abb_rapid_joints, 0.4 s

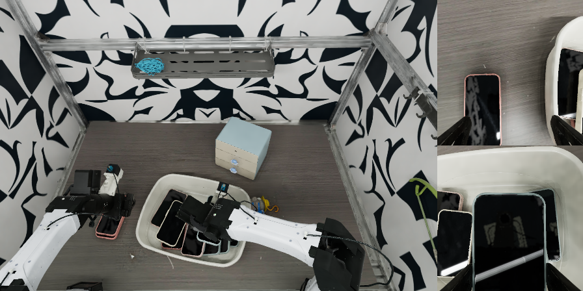R joints 61 94 72 -53 24 74, 225 -30 131, 45 2 -89, -24 -96 -14, 74. L joints -2 69 46 -36 8 7, 298 275 122, 50 -15 -85, -19 -98 6, 90. Camera -95 -42 910, 62 -1 -78, -1 -100 0
T_ROB_R: MoveAbsJ [61.4,94.0,71.8,-52.7,23.6,74.2], vmax, fine, tool0;
T_ROB_R: g_MoveTo 74.2;
T_ROB_L: MoveAbsJ [-2.3,68.9,45.7,-35.6,7.9,6.8], vmax, fine, tool0;
T_ROB_L: g_MoveTo 89.9;

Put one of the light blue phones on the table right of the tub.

T_ROB_R: MoveAbsJ [55.6,80.9,62.5,-53.5,22.9,65.7], vmax, fine, tool0;
T_ROB_R: g_MoveTo 33.5;
T_ROB_L: MoveAbsJ [-11.2,67.0,47.9,-42.4,4.8,-3.1], vmax, fine, tool0;
T_ROB_L: g_MoveTo 90.1;
